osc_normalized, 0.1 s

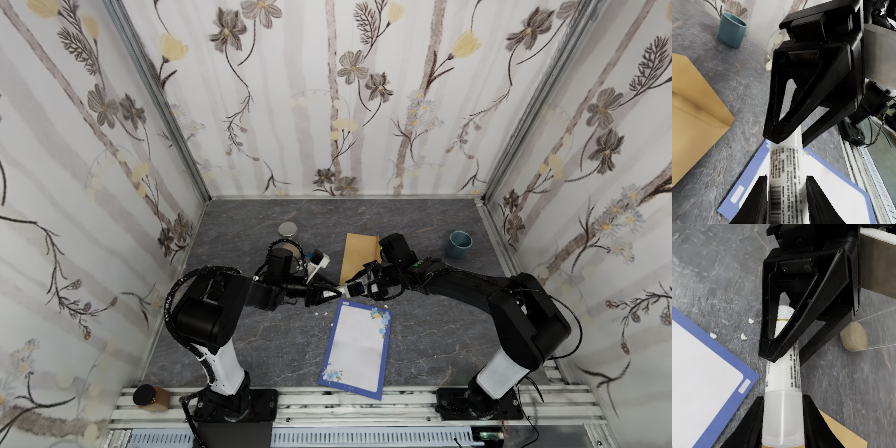R 283 6 117, 10 77 -64, 81 31 50, 24. L 272 54 108, -1 -97 -24, -84 -12 53, 24. Camera -132 57 900, 64 0 -77, -1 -100 0

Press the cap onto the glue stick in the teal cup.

[0.001, -0.001, -0.002, 0.000, 0.000, 0.000, 1.00, 0.000, 0.000, 0.000, 0.000, 0.000, 0.000, 1.00]
